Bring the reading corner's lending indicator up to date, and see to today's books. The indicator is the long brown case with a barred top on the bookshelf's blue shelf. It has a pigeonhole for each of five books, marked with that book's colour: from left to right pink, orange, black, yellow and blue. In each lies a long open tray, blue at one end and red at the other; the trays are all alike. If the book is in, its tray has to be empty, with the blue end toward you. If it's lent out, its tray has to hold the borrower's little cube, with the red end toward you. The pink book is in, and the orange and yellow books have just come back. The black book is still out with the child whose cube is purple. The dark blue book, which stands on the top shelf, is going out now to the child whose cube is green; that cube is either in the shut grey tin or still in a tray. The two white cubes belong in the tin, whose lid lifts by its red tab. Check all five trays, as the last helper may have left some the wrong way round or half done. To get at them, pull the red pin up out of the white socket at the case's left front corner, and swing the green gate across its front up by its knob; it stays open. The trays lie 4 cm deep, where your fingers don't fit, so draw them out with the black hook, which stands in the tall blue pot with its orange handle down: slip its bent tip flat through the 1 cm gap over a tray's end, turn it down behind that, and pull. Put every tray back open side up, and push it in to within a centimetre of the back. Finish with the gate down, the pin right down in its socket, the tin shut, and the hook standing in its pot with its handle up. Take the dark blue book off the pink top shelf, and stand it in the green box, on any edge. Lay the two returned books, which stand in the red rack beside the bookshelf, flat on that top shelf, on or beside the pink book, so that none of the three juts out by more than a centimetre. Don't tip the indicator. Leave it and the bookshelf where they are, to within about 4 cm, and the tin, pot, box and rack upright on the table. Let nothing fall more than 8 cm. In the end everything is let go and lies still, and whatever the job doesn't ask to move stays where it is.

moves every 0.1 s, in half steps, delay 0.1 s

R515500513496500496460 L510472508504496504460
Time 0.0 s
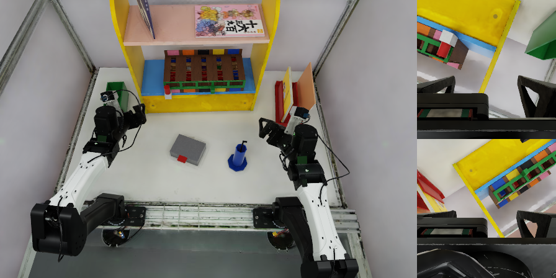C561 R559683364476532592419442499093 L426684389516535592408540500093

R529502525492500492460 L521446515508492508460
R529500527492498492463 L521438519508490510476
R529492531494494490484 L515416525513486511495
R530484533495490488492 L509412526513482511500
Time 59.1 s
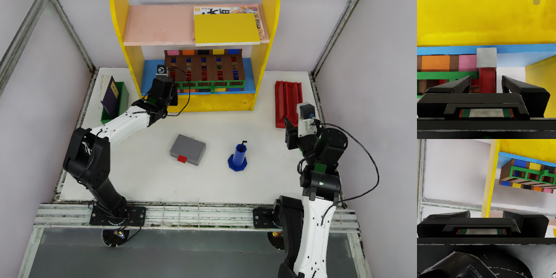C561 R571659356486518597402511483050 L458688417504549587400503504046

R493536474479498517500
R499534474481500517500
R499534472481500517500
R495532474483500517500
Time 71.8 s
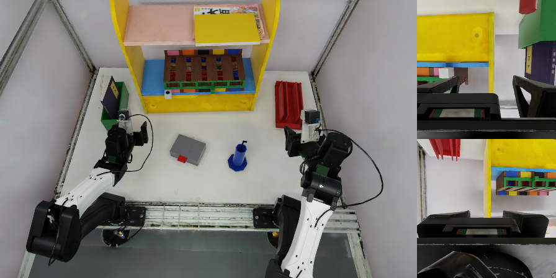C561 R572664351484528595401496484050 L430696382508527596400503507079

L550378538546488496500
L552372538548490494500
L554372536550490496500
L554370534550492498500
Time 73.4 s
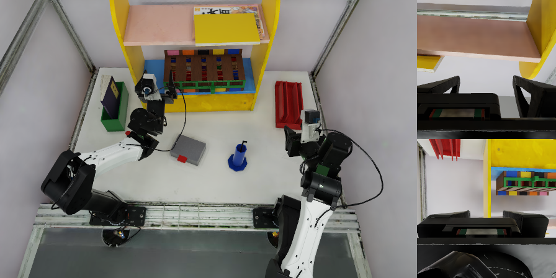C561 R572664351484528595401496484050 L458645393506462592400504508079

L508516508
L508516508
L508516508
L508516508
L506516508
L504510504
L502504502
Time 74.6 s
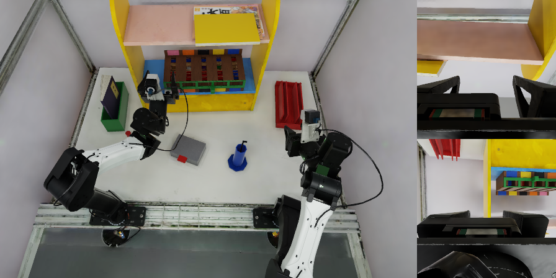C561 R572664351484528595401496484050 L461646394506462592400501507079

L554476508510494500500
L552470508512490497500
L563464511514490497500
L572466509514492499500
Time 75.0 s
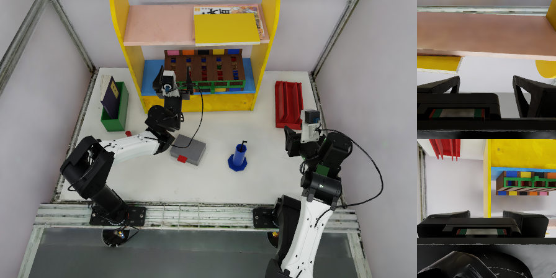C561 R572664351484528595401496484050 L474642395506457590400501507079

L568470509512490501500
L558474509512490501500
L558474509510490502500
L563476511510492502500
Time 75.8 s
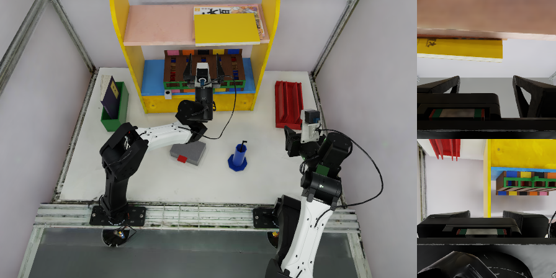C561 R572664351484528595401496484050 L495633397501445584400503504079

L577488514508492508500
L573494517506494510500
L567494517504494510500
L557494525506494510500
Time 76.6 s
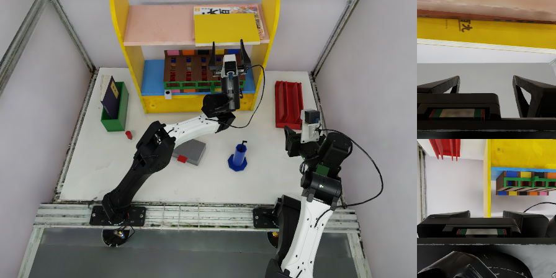C561 R572664351484528595401496484050 L513623400493433574400510500079

L510524582503498518500
L510528582497502518500
L514528579497504516500
L517532573495506516500
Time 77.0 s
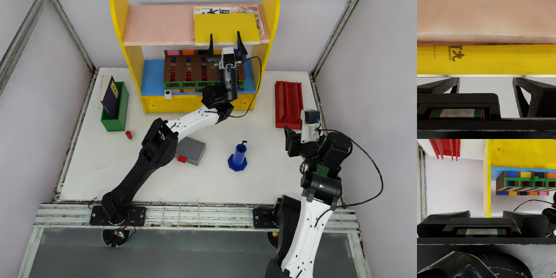C561 R572664351484528595401496484050 L511624410492429570400508497079

L519540571493506516500
L521544565489506517500
L523546561487504517500
L522548553487504517500
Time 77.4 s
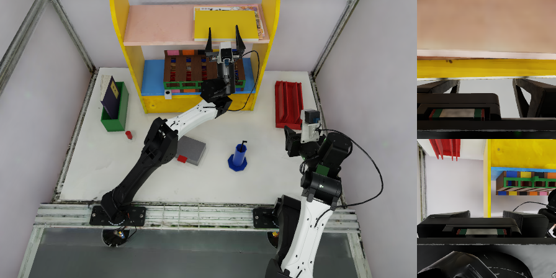C561 R572664351484528595401496484050 L510623415493427567400508498079

L524550547487502517500
L522550539485502517500
L517552531485502515500
L513552521483502515500
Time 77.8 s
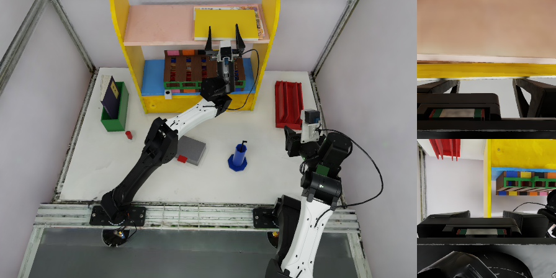C561 R572664351484528595401496484050 L510623416494426567400508499079

L504544508483500515500
L489522486484500509500
L479504469488500505500
L472496455490500500500
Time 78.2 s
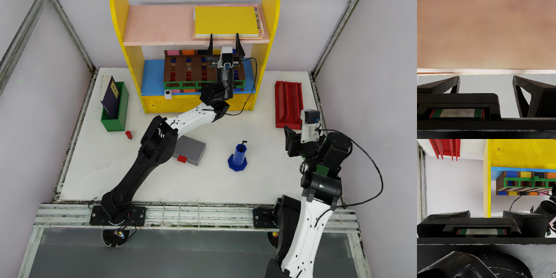C561 R572664351484528595401496484050 L512631416499431573400501499079

L465488444494500496500
L469492439491506488500
L469502443487512483500
L476518461481520475500
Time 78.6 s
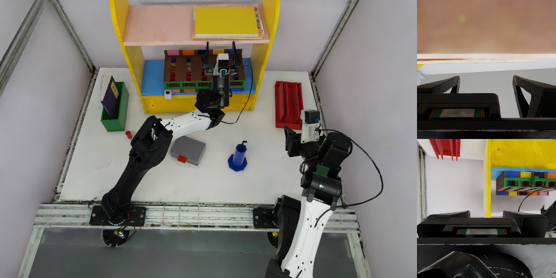C561 R572664351484528595401496484050 L508633409500436577400501500079

L481530477476526467500
L487538489472528461500
L492546492470530461500
L496552492468530461500
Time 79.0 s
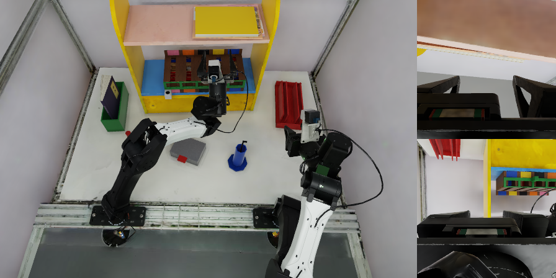C561 R572664351484528595401496484050 L505637404499444583402516510079

L498554492468530461500
L498550492470526461500
L496546492472524465500
L496540492475520469500
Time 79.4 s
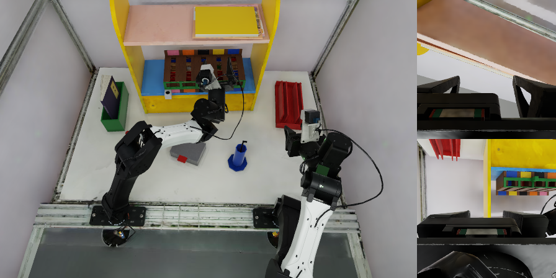C561 R572664351484528595401496484050 L504644403502455589408535519079

L496528494481514479500
L496522496485510483500
L496522494485510485500
L494526494485510487500
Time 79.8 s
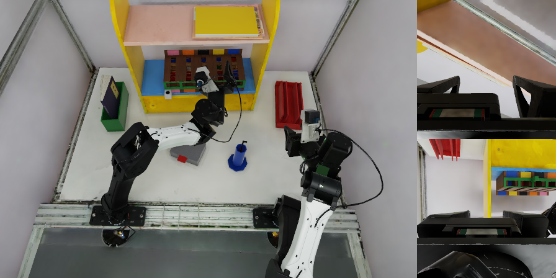C561 R572664351484528595401496484050 L504647403503461592414546522079

L494524492485508487500
L494520492485508485500
L494518492487508487500
L492514492490506492500
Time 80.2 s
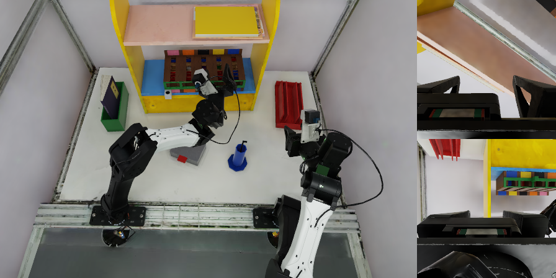C561 R572664351484528595401496484050 L503651403504467594419554522079

L492510494492504496500
L492506494494502498500
L492502494
L492502494
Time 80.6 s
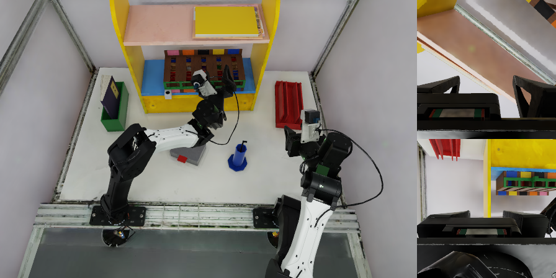C561 R572664351484528595401496484050 L503653403504469595421557522079

L492502494
L492500494
L492500494
L492500494
L492500494
L492500494
L494500494
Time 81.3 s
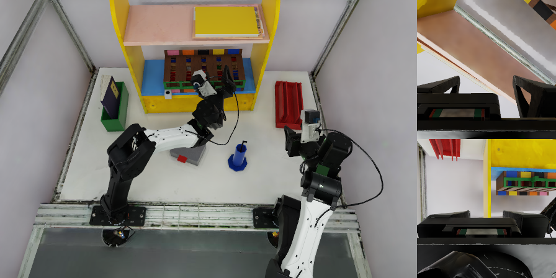C561 R572664351484528595401496484050 L503653403504470595421557522079

L496500496
hold
L500506500
L500506500
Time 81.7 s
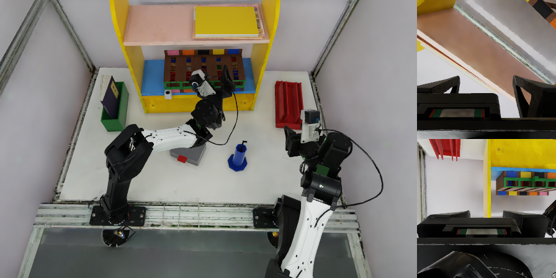C561 R572664351484528595401496484050 L502652402504470595421558522079

L500504500
hold
hold
hold
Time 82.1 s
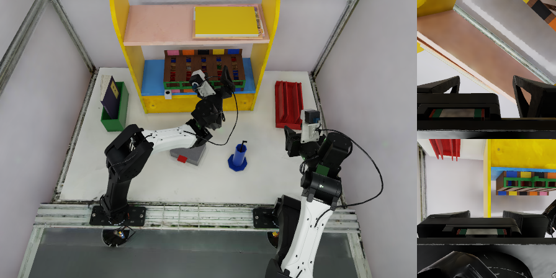C561 R572664351484528595401496484050 L502653402505470595421558522079

L500516496495500488500
L500532492489498476500
L499550488482498467500
L497560486478498459500
L495568488476496455500
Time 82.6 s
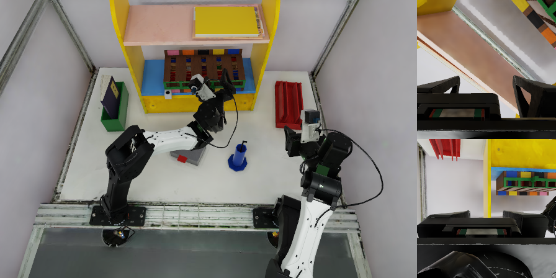C561 R572664351484528595401496484050 L502657401502475597428567518079

L494568490474494451500
L493566488476494449500
L491566488474494449500
L491568486474494449500
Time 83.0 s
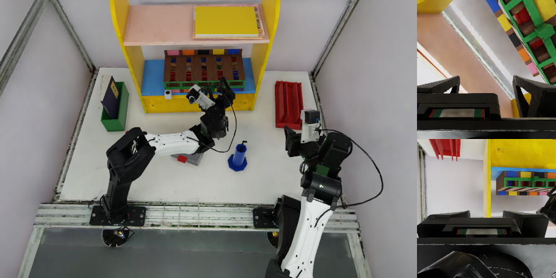C561 R572664351484528595401496484050 L502667399496488599445583508079

L491570486474494449500
L493572486474494449500
L493574486474492451500
L493574484474492451500
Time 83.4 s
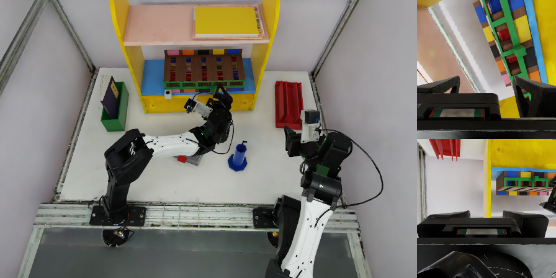C561 R572664351484528595401496484050 L502676397494500600464593498079

L493570484474492451500
L494562498476492449500
L497552512478494451500
L503534516484496461500
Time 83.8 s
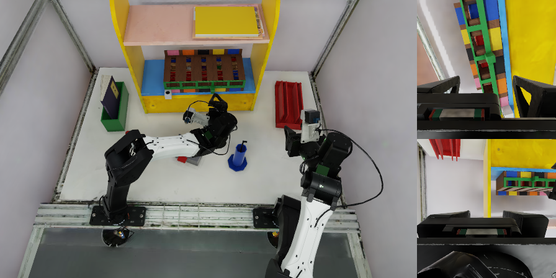C561 R572664351484528595401496484050 L500688394492515599485598484079

L503518528491498474500
L502510536495498484500
L502508540498498492500
L504508540
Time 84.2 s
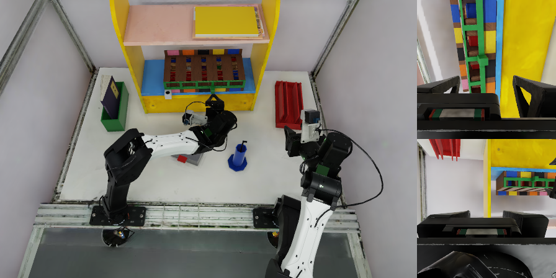C561 R572664351484528595401496484050 L500692396494522597502598478079

L508514536
L508520534
L508522534496500500500
L508520536
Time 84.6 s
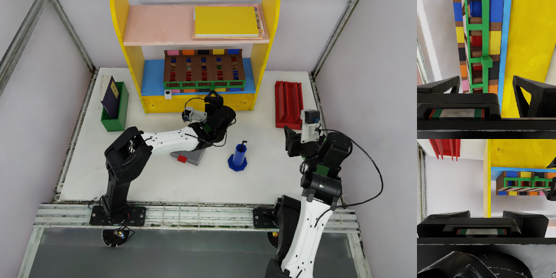C561 R572664351484528595401496484050 L500691399494522597504597478079

L507518532
L507518524
L507520518
L507520518
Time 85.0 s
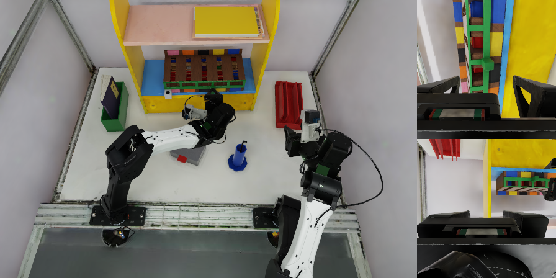C561 R572664351484528595401496484050 L500691401494523597505597477079

L505520518
L505520516
L505520516
L505520516
L505520518
L505520518
L503516514
L503510512
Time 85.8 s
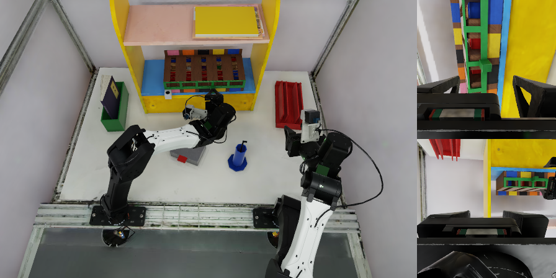C561 R572664351484528595401496484050 L500692402494523597505597477079

L502508510
L502508510
L502508510
L502508510
L502508510
L502508510
L500508506
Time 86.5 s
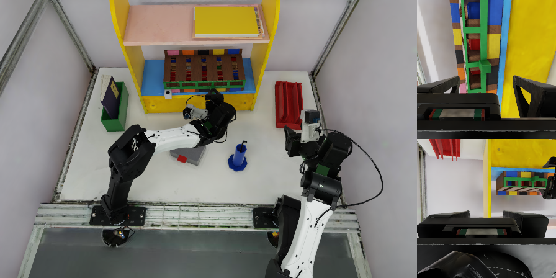C561 R572664351484528595401496484050 L500693402494523597505597477079

L500506504
hold
hold
L499500530
L499500558
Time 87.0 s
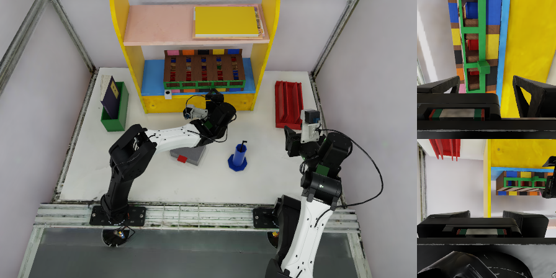C561 R572664351484528595401496484050 L500693403494524597505597477079

L496496580
L496496584
L501472556
L507452528500506506500
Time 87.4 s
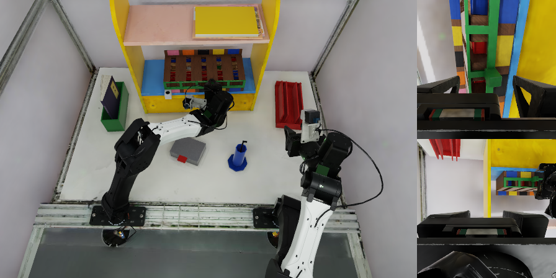C561 R572664351484528595401496484050 L499692416492523597507597477079

L508438504500506506500
L508434494498504506500
L504432492
L502422494
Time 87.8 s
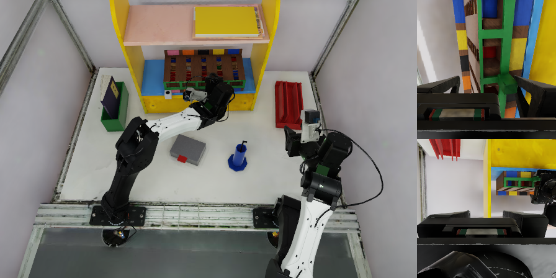C561 R572664351484528595401496484050 L500688418493527596501596473079

L500424496510500494500
L498426498514498489500
L497420484515496487500
L498412466515496487500
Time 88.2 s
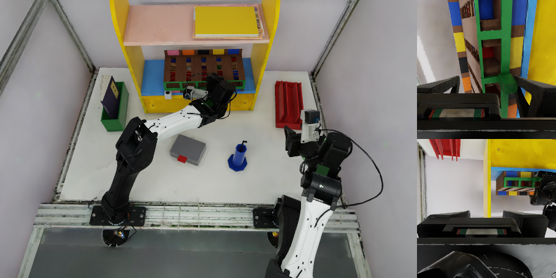C561 R572664351484528595401496484050 L500687417494530595498595470079

L498406450515496487500
L493400438515496487500
L494438446515496487500
L492478464515496485500
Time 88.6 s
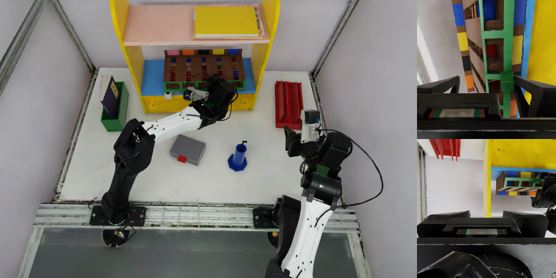C561 R572664351484528595401496484050 L501684413494530595497595470079

L491502480513494487500
L492532500512494489500
L493544516510494492500
L495534516508494492500
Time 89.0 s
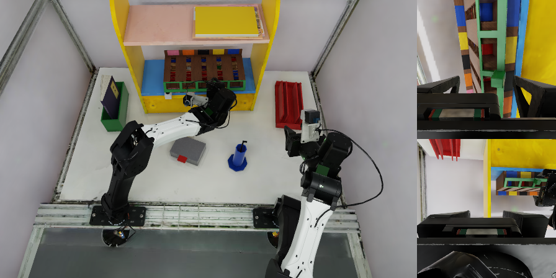C561 R572664351484528595401496484050 L501687410495526596501596474079

L493506532506496496500
L490472545504496498500
L494422534506498498500
L497390518
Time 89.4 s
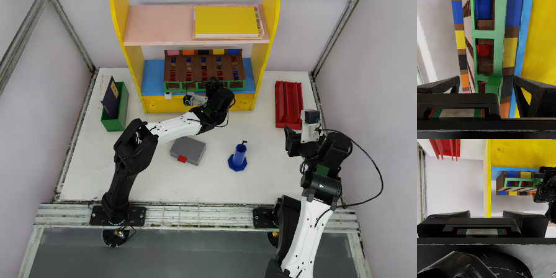C561 R572664351484528595401496484050 L500690414494525597503597475079

L500394492
L497370486508498496500
L493350482516496489500
L491358488521494485500
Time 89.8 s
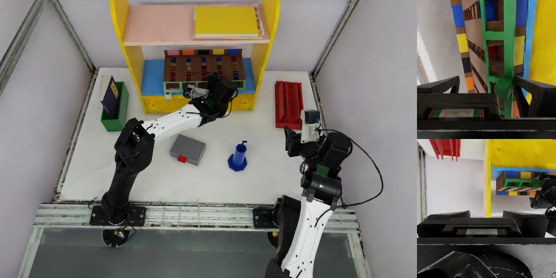C561 R572664351484528595401496484050 L501683415495533594495594467080

L489346488525492479500
L488356493527492477500
L486348493527490475500
L484352493527490477500
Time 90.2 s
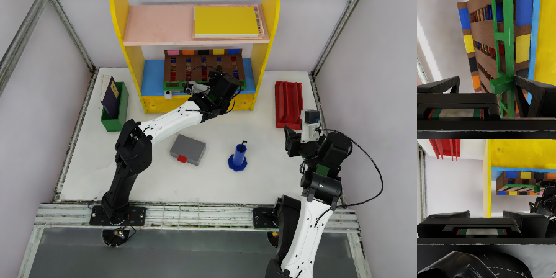C561 R572664351484528595401496484050 L502677413495534594493594466080

L482364491523492479500
L484358493527490479500
L484358495529490477500
L484360497531488475500
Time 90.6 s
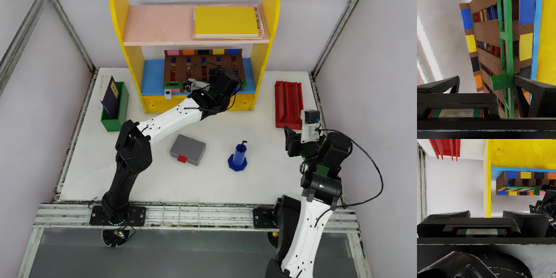C561 R572664351484528595401496484050 L502675413495537593491593463080

L482358497533488472500
L482360497535488472500
L484360497535488472500
L484378497535488472500
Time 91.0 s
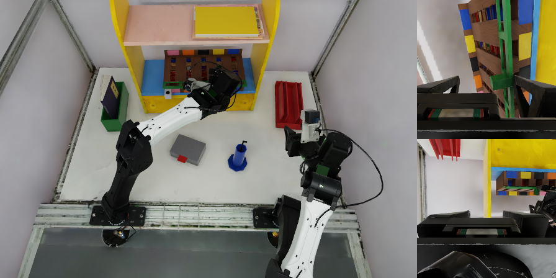C561 R572664351484528595401496484050 L502675413495538592490592462080

L484394497535488472500
L484424495535488472500
L486452493533488472500
L488454495529490477500
L491466476523492481500
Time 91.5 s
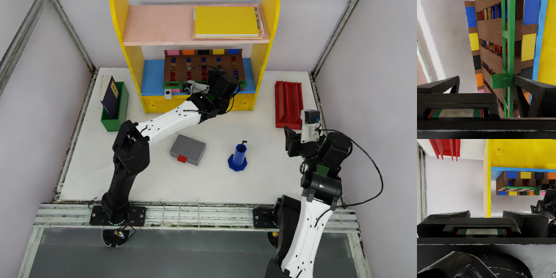C561 R572664351484528595401496484050 L501675413495532595496595468080

L494474460517494487500
L490480450514494489500
L496468458512496489500
L494464462512496489500
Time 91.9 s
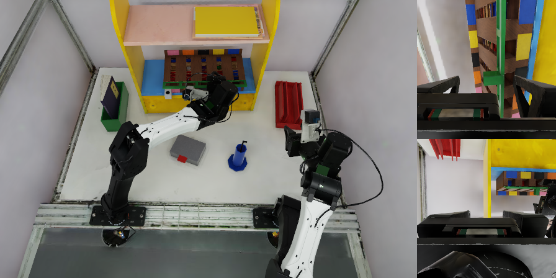C561 R572664351484528595401496484050 L501678409494528596498596472080

L490464464510494490500
L486470465508494492500
L486470467508494492500
L488472464508494494500
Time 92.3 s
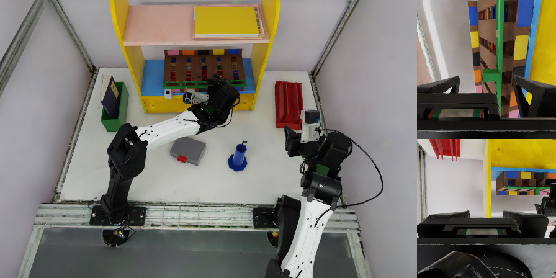C561 R572664351484528595401496484050 L501677406495526596500596474080

L488474464506496494500
L486474467506496494500
L487474471506496494500
L485474477506494494500
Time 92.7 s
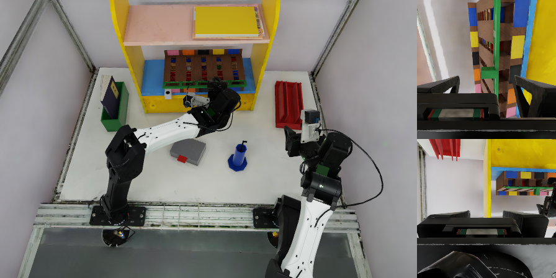C561 R572664351484528595401496484050 L502677403495526596501597474080

L485476481506494496500
L485478483506496496500
L487478483506496496500
L487478483506496496500
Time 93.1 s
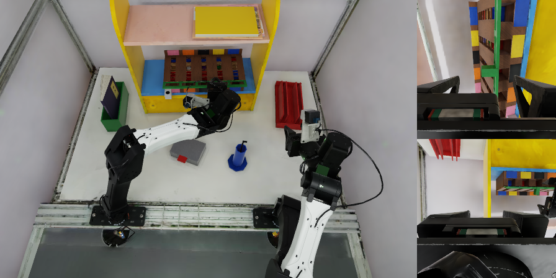C561 R572664351484528595401496484050 L501677402494526596501597474080

L489472484506496496500
L489474484506496496500
L489474484506496496500
L489474484506496496500
L489474484506498496500
L489474484506498496500
L489476486506498496500
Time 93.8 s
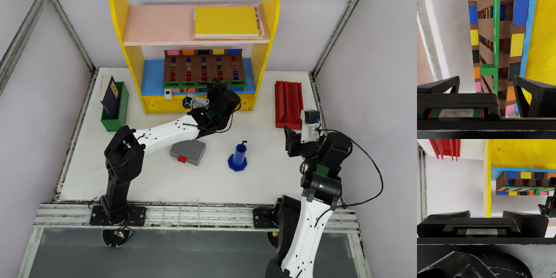C561 R572664351484528595401496484050 L501677401494526596501597474080

L492480490504498496500
L492484490
L494486490
L494486490
L494486490
L494486490
L494486490
L494486492
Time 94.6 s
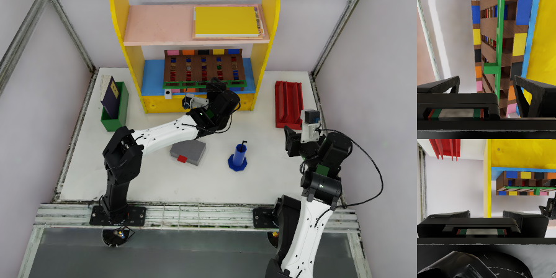C561 R572664351484528595401496484050 L501676401494525597503597475080

L494490494
L496498498
hold
L498504500
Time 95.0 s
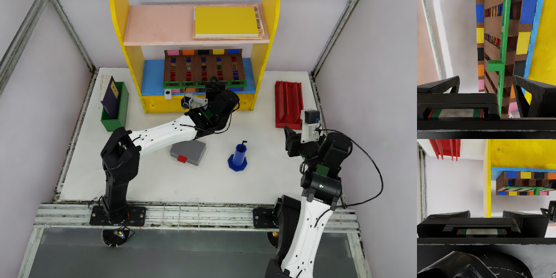C561 R572664351484528595401496484050 L500674400494524597504597476080

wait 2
L502506492504504506494
L503510486509510514494
L507512474517520521488
L513504469523526527488
L519494469527532529488
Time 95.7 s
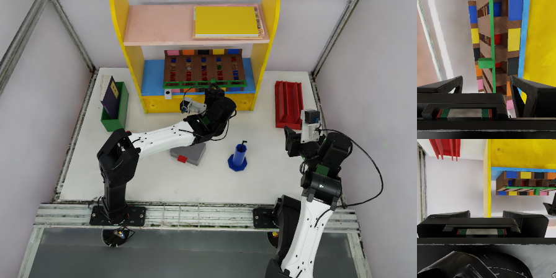C561 R572664351484528595401496484050 L499678397496522597497597478070

L527484471529536529488
L531482469531538529488
L530484467531540529488
L532486464531542531488
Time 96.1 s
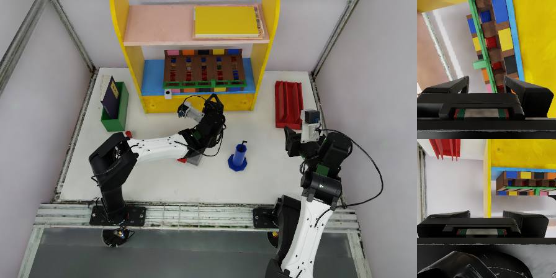C561 R572664351484528595401496484050 L499681392508512599476597491049

L532486462533542530488
L532484460533542530493
L532484458533542530500
L534484458533542530500
